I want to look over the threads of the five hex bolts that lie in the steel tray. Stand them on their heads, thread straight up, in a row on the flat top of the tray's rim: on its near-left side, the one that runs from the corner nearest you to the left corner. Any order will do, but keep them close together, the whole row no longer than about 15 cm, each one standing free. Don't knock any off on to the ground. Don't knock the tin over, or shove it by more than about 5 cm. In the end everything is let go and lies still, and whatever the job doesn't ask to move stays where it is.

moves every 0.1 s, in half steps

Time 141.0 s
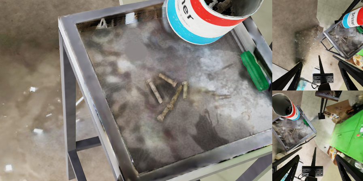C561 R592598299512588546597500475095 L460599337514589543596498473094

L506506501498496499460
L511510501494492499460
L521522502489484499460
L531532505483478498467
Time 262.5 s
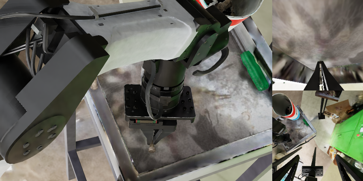C561 R592598299512588546597500475095 L529671320502596472600499502006

L495504497
L496504500
L496504500
L495504497
L495504497
L495504497
L496504498
L494504499
L494504499
L496504500
L495504497
L496504498
L496504500
L505480503503502499495
L514456507506502496495
L520438505507502495495
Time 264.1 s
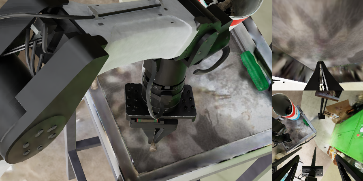C561 R592598299512588546597500475095 L529671321502596473600498502006

L521424502505502494495
L515410492503502495495
L514402480500504496495
L506386470501506489495
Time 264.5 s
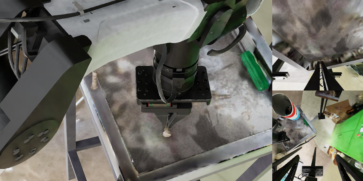C561 R592598299512588546597500475095 L534658323508597477600492502006

L500372464503506481495
L481372462507512463495
L471376465515516447495
L456418467522524437495
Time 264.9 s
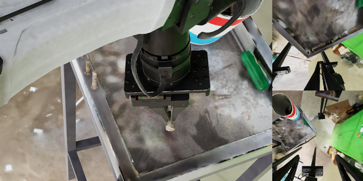C561 R592598299512588546597500475095 L531641317521596481598478498006

L459454484532526431495
L470488498542530429495
L484502510550532427495
L499500524561536428495
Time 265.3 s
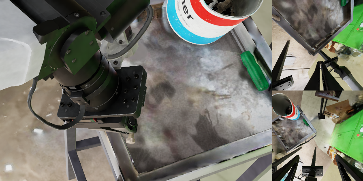C561 R592598299512588546597500475095 L518639312547588491587452487006

L508494533569536429495
L514482543578536434495
L512476547583536437495
L510470552587536443495
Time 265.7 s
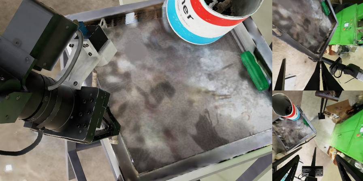C561 R592598299512588546597500475095 L513644313570572506568437463006

L508466555591534447495
L505458556595534454495
L502452555598532460495
L498446553602530466495
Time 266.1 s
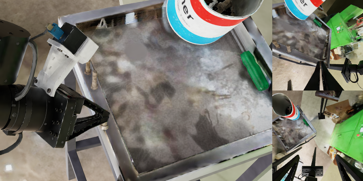C561 R592598299512588546597500475095 L509646321584550521550445433006

L496448547606530471495
L497460541601526477495
L501470534598524482495
L513474531588522486495
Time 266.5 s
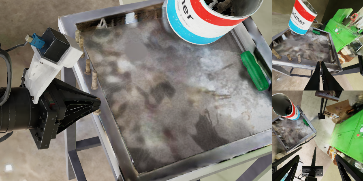C561 R592598299512588546597500475095 L507648326590533529540468414006

L522476531578518488495
L529474528564514489495
L529474521549510491495
L523468516539508493495
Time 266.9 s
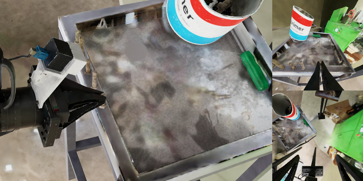C561 R592598299512588546597500475095 L509649329592525531535485408006

L517470511530506495495
L508476511522502496495
L507482508517502497495
L508486506514502498495
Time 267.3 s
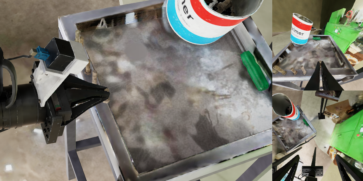C561 R592598299512588546597500475095 L510647329593521531534490407006

L506490505512502499495
L506492505512502499495
L506492505512502499495
L506492505512502499495
L506492505512502499495
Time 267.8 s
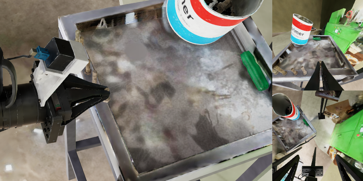C561 R592598299512588546597500475095 L510647330593521532534491406006

L506492505512502499495
L505494503509502500495
L505492503509502500495
L505494503507502499495
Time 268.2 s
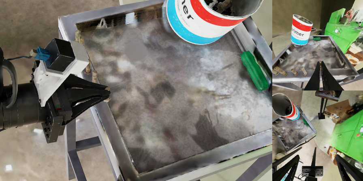C561 R592598299512588546597500475095 L510647330593520532534492406006

L505494503507502499495
L505494503507502499495
L505494503507502499495
L505494503507502499495
L505494503507502499495
L505494503506502501495
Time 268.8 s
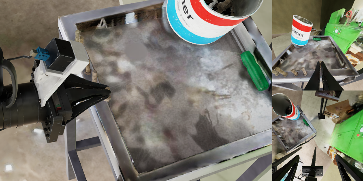C561 R592598299512588546597500475095 L510647330593520532534493406006

L505496503506502501495
L505496503
L505496503
L505496503
L503496504
L503496504
L501504507508502497495
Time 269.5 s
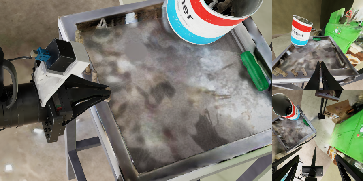C561 R592598299512588546597500475095 L510647330593520532534493406006

L500514509511504496495
L496526513511504496495
L492524516513504497495
L494518513514502498495
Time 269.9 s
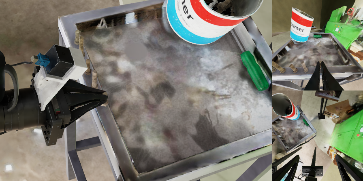C561 R592598299512588546597500475095 L509654331592521532534491406006

L499516506514504498495
L504510502514504498495
L504510500513504497495
L503498504513502497495
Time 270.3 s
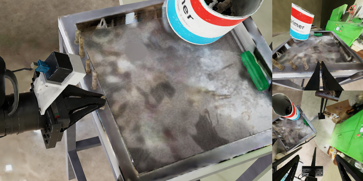C561 R592598299512588546597500475095 L509658332592521532534493406006

L502492505512500499495
L502490505510500498495
L500492504509500500495
L500492504507500499495
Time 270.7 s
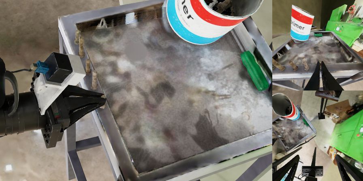C561 R592598299512588546597500475095 L509657332592520532534494406006

L501494503507500499495
L501494503507500499495
L501494503507500499495
L501494503
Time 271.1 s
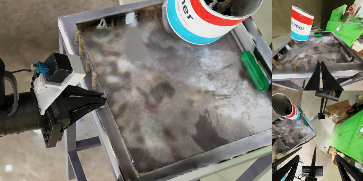C561 R592598299512588546597500475095 L509657332592520533534495406006

L501496503
hold
hold
hold
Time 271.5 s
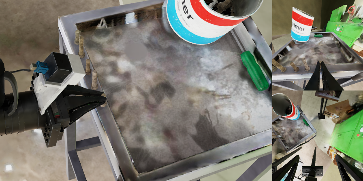C561 R592598299512588546597500475095 L509656332593519533534496406006

hold
hold
hold
hold
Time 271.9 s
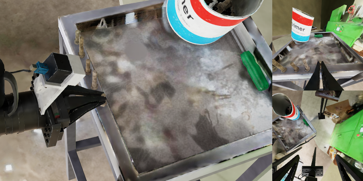C561 R592598299512588546597500475095 L509656332593519533534497406006

hold
L500502500
L502504501499500502495
L502506501
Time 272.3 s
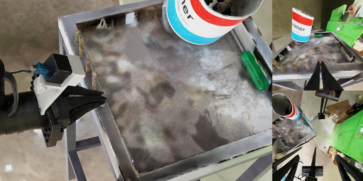C561 R592598299512588546597500475095 L509657332592519533534497406006

L500504500
L499504502
L499504502
L500504500496500503519
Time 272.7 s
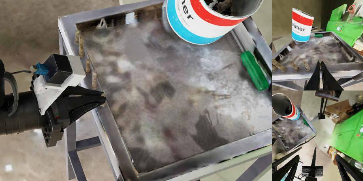C561 R592598299512588546597500475095 L509657332592519533534498406008

L500504500496500503519
L500504500496500503515
hold
hold
